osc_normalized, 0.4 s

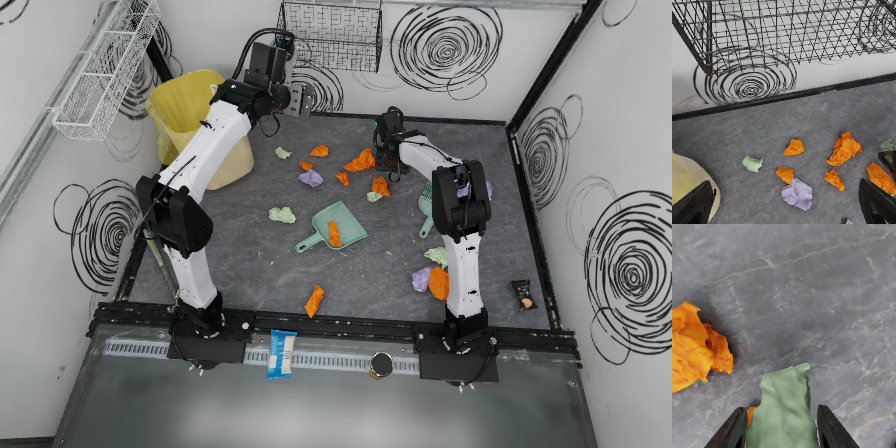R 503 -149 57, 45 -6 -89, -10 -99 2, 44. L 491 131 324, 77 -17 -61, -22 -98 0, 92. Camera -198 -13 945, 48 2 -88, 6 -100 1

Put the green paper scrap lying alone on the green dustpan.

[-0.685, 0.366, -0.011, -0.005, 0.027, 0.080, 1.00, -0.084, -0.362, -0.675, 0.180, 0.249, -0.626, -0.99]
